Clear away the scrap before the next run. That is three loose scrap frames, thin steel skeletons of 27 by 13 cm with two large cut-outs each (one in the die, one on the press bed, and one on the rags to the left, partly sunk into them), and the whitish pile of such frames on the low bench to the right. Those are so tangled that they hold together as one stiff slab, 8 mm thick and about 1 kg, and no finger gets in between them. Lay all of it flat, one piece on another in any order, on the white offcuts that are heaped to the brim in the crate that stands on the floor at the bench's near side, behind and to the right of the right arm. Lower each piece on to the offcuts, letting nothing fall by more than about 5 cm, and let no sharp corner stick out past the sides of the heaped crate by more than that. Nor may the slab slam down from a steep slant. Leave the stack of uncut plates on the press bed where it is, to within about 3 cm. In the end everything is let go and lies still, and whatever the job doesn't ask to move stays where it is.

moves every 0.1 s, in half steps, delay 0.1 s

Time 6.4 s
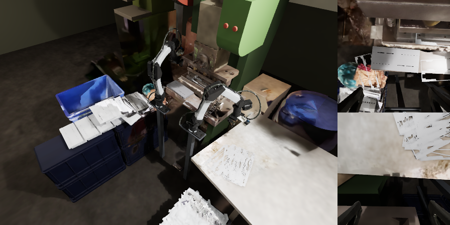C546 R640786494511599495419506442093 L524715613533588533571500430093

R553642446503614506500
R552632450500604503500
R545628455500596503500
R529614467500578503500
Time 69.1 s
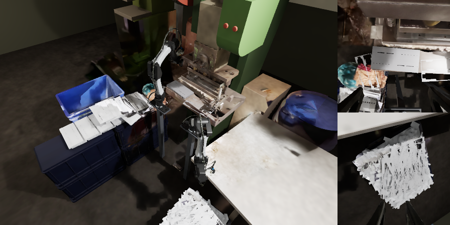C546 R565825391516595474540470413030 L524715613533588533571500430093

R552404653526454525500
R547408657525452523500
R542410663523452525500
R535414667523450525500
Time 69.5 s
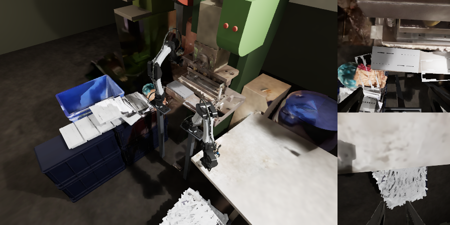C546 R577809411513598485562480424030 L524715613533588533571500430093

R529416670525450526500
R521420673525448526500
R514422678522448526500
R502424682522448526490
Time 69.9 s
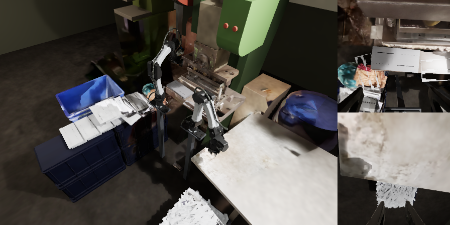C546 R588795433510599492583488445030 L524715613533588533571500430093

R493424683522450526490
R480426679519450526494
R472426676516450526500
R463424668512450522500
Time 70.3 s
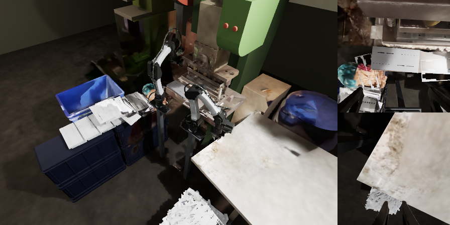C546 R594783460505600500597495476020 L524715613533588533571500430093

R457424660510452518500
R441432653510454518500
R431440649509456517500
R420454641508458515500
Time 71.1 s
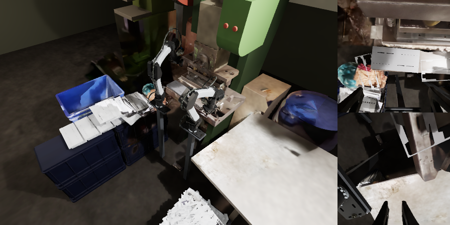C546 R582769511496600507590500543020 L524715613533588533571500430093

R421510631507464504500
R432528631509466503500
R440538631511468502500
R453546615513474501500
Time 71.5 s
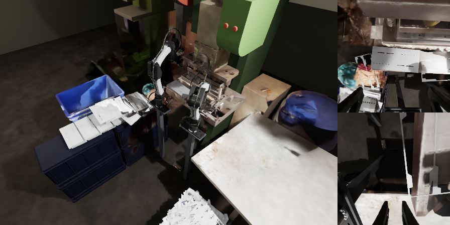C546 R568773530492600505575503566020 L524715613533588533571500430093

R461550603514478502500
R475544573513486501500
R486538550511492502500
R492518529510496501500
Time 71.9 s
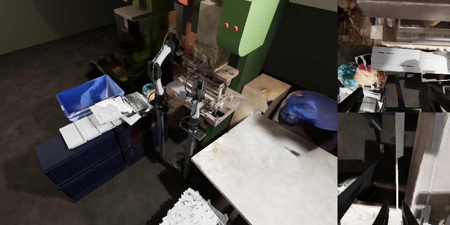C546 R562783544491599506567502574020 L524715613533588533571500430093

R492508512506498503500
R490502499
R490502493
R490502490
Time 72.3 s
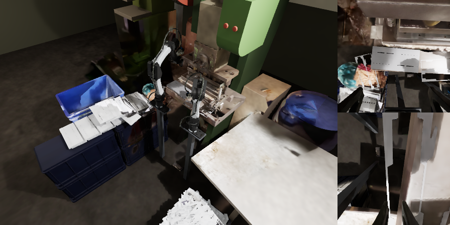C546 R563784547492599511567498574020 L524715613533588533571500430093

R488502489
R490500490
R493500490
R495500490
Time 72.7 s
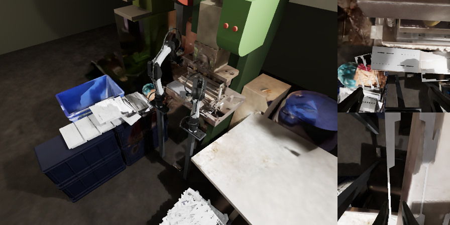C546 R562785547490599510567499575020 L524715613533588533571500430093

R497500492
R498498496
hold
hold
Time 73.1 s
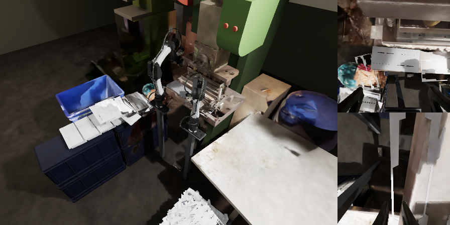C546 R561785546490599509567500575020 L524715613533588533571500430093

hold
R501496501
R501496501
R500498503
R502498504
R502498504
R502498504
R502498504
R503498503
R503498503
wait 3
R496510502
R490522502
R490532502
R490536499
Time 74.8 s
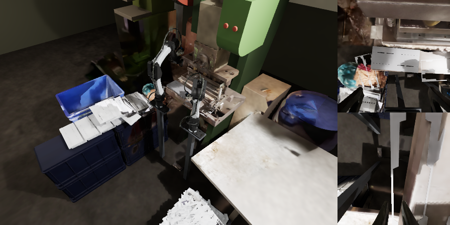C546 R561785546490599510566499575020 L524715613533588533571500430093

R493532499
R496532499
R497534497
R497534494
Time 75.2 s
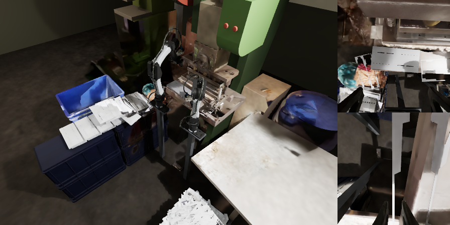C546 R560788547490599511566498576020 L524715613533588533571500430093

R497536494
R497534494
R497530494
R497524494
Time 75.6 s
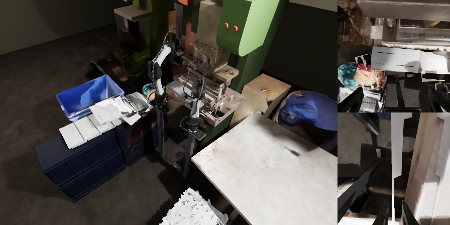C546 R560791547490599511566498575020 L524715613533588533571500430093

R497518494
R498516493
R497518492494500500500
R495518490494500500500
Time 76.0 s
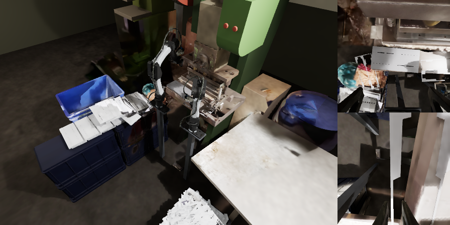C546 R560792547490599512566498575020 L524715613533588533571500430093

R497514492
R498508493
hold
hold
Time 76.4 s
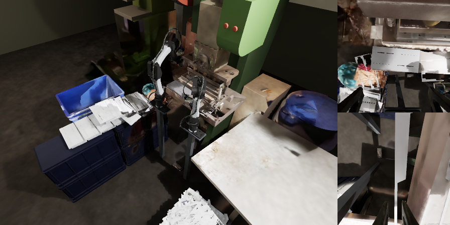C546 R559794546490599510566500575020 L524715613533588533571500430093

R501500499499500499480
R501500499499500499480
R501500499499500499493
hold
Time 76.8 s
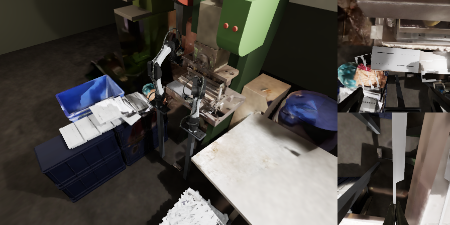C546 R559794546490599510566499575003 L524715613533588533571500430093

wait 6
R500486497
R498474493
R495454487
R494436486
R494428489
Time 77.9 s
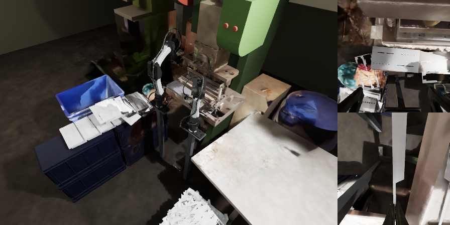C546 R559792544490599507565501576003 L524715613533588533571500430093

R494430497507502501497
R496452499506502503497
R497470500
R497480503
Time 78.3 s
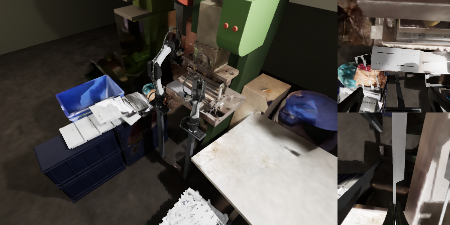C546 R558784543491599507566501576003 L524715613533588533571500430093

R499482507507502501497
R499482507507502501497
R500482508507502501497
R500484508507502501497
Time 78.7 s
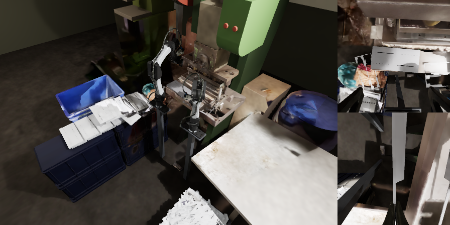C546 R558784542490599506565501576003 L524715613533588533571500430093

R500488508
R500494508
R499496507
R499498507
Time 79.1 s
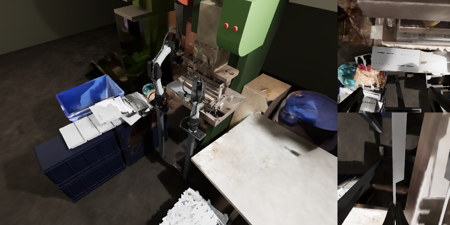C546 R558782543491599508566500575003 L524715613533588533571500430093

R497500506
R499500504
hold
hold
hold
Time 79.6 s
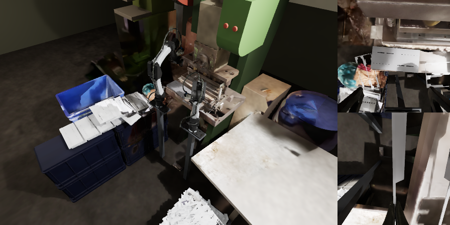C546 R558782543490599509566500575003 L524715613533588533571500430093

R480488506504498507497
R462476508510498512497
R437442515518498522497
R417414521525498529497
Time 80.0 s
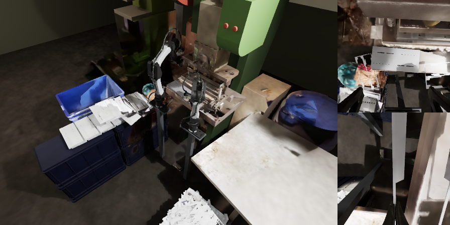C546 R555780544487598512566500576003 L524715613533588533571500430093

R418378517525500529497
R425360509522502526497
R459350486517510516497
R488354464513518509497
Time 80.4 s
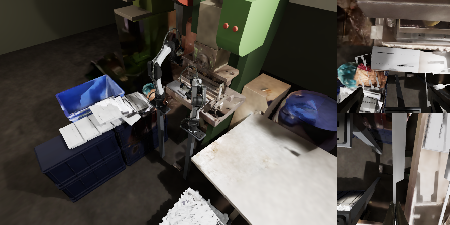C546 R544760549475592529564493576003 L524715613533588533571500430093

R535374437509530503497
R568392419506536500497
R600428405501544496497
R609450399500544494497
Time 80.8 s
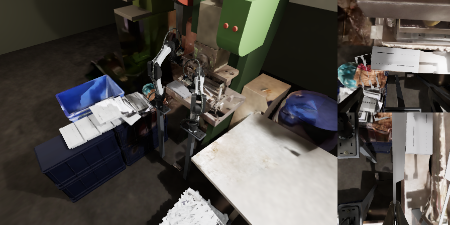C546 R550736542480587545576485563003 L524715613533588533571500430093

R601478398497540494497
R593490401498534496497
R582504407501530496497
R574512413503528494497
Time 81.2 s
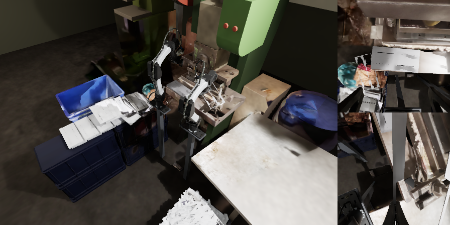C546 R570730526499587550592481534003 L524715613533588533571500430093

R564522414505528494497
R558534415504528496497
R552552406503532500497
R548558402501534501497
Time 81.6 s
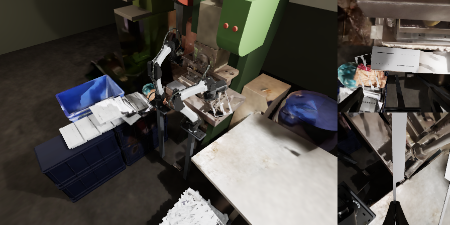C546 R585732510518585549597477505003 L524715613533588533571500430093

R540570393503540506497
R533576386504542507497
R523588376506544511497
R517592371506544508497
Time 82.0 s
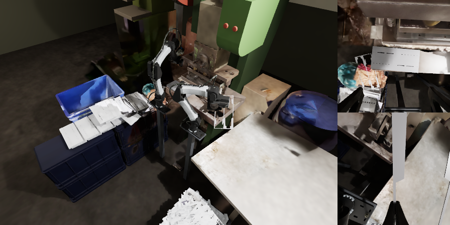C546 R592742489530586541594480472003 L524715613533588533571500430093

R504596367506544508497
R494598366506544508497
R482598365505544510497
R473602362503544511497
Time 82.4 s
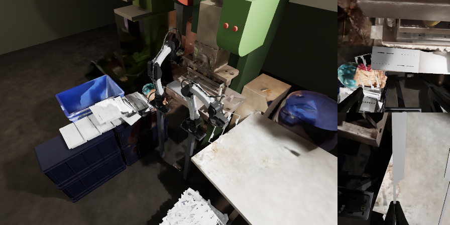C546 R593757467536586535581490442003 L524715613533588533571500430093

R463606364505544513497
R456610366505546513497
R449612370505546513497
R446612370505546515497
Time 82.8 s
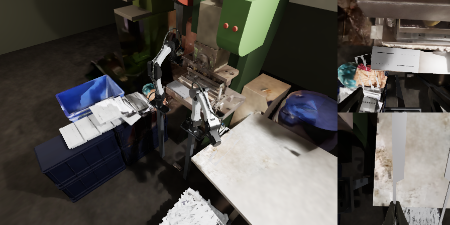C546 R588772444541587528561497421003 L524715613533588533571500430093

R445612369505548515497
R445610363503550514497
R442614366503552514497
R442618372506552514497
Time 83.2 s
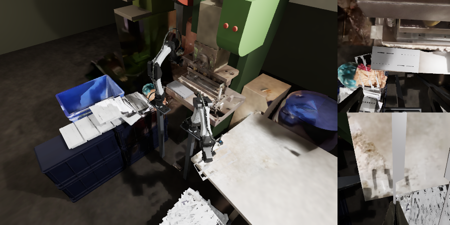C546 R580789423543588520539503408003 L524715613533588533571500430093

R444622379509552514497
R445626383509552514497
R448632391509552514497
R451638397512552514497
